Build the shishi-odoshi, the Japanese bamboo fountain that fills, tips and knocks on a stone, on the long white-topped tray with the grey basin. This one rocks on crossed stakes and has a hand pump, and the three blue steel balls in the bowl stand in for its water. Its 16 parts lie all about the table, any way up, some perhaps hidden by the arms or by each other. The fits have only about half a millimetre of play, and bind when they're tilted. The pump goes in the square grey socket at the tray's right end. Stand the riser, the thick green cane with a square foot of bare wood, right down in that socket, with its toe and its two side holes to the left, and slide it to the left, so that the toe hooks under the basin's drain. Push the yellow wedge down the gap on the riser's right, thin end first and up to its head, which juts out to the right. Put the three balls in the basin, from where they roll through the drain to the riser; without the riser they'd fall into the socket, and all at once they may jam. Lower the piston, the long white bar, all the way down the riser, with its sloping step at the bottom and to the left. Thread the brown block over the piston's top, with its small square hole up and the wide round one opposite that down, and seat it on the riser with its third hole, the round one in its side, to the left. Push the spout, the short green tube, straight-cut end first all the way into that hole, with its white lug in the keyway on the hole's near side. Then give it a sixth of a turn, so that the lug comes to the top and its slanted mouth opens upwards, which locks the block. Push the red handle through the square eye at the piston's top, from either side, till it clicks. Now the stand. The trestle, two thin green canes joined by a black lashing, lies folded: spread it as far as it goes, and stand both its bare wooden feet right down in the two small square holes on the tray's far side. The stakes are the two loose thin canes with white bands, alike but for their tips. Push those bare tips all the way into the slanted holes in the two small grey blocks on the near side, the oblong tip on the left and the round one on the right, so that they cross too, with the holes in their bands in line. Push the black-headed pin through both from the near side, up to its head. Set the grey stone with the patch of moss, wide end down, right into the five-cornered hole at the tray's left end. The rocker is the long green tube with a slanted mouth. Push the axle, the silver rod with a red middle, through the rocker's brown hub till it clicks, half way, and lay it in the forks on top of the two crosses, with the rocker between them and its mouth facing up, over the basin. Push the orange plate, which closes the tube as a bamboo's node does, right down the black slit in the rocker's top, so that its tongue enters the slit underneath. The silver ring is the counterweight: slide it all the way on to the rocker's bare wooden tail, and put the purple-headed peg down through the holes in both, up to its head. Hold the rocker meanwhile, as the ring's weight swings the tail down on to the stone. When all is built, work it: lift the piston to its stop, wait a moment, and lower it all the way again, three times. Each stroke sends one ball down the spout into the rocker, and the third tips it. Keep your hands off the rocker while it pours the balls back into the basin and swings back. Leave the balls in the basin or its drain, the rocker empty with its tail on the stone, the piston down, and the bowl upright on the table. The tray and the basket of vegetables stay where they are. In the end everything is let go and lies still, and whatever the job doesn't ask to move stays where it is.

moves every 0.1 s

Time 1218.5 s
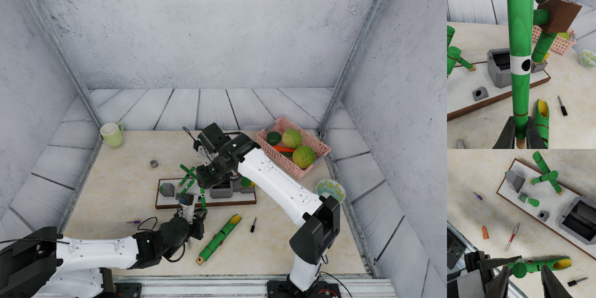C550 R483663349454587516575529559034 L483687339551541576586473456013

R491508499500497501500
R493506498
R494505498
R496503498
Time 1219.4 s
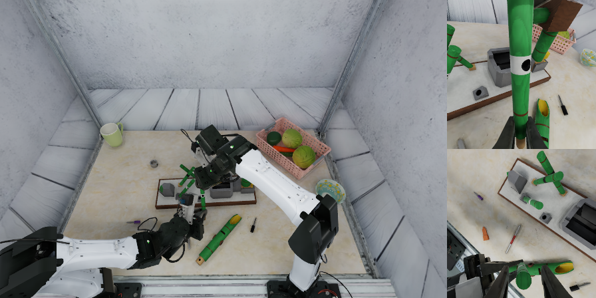C550 R481665349453587515574530560034 L483687339551541576586474456013

R499501498
hold
hold
hold
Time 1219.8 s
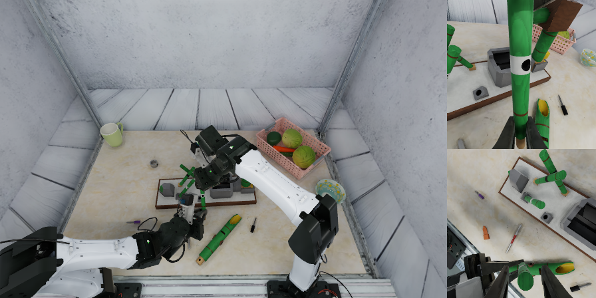C550 R481665349453587514573530561034 L483687339551541576586474456013

hold
R500499500500500500466
R500499500500500500466
R500499500500500500486
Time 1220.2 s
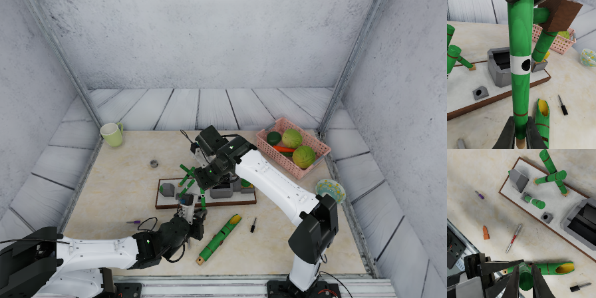C550 R481665349453587514573530561013 L483687339551541576586474456013

R500499500500500500488
R500499500500500500488
R500499500500500500488
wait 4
L500500501500500500514
L500500500500500500514
L501500500500500500512
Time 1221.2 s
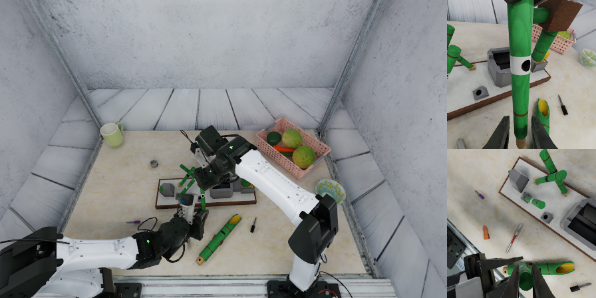C550 R481666348453587514573530561013 L483687339551541576586474456025

hold
hold
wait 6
L496496494
L491493487
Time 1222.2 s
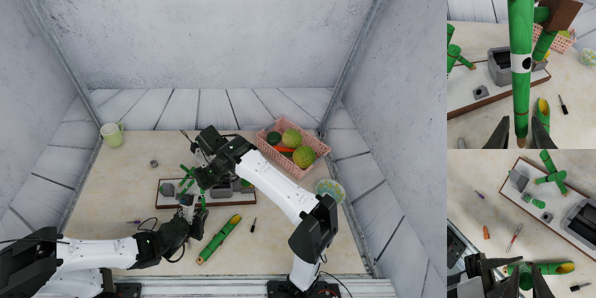C550 R481665348453587514573530561013 L483687338551541575586474456026

L488492482499498501500
L486493481499496502500
R496501503503500497490 L490506490498492506500
R491502505506500494490 L494516499497488510500
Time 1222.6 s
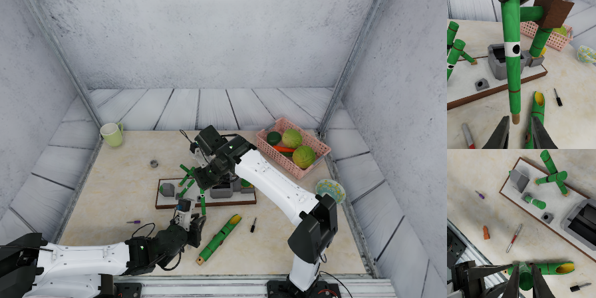C550 R480665348453587514573529562013 L481686333549544575587475458026

R484503509510500489490 L503524511497483513500
R483506513513500485490 L510527519498481514500
R491506512510502487490 L506518516500485509500
R493508514512503486490 L504518516501485509500
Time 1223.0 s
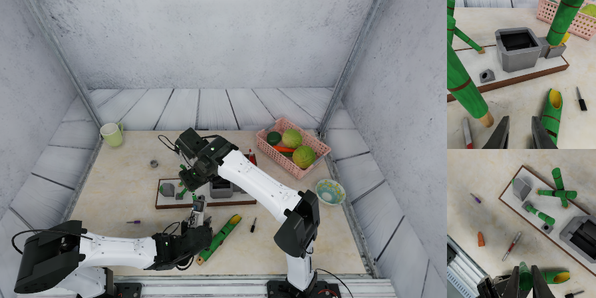C550 R472666350460589521572516567013 L485695337531553579595487471026

R493508516514504484490 L505518517502484509500
R487510520518504482490 L511519519503484510500
R483515519519503481490 L508520517503485511500
R486523520520505481490 L500510510503489507500
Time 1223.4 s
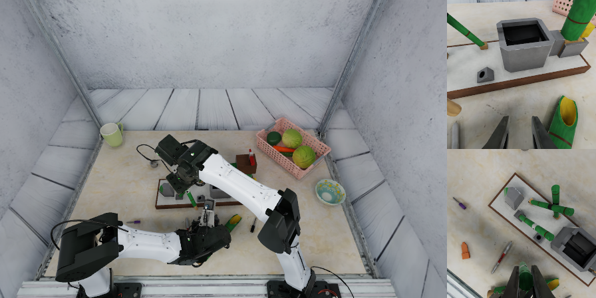C550 R464669353473590534572496569013 L490703342516555582599496483026

R490524521521506482490 L496502505503492504500
R496517520518506487490 L493497502503495502500
R495511520517506490490 L495496502503497502500
R495507520516505493490 L497496501503498502500
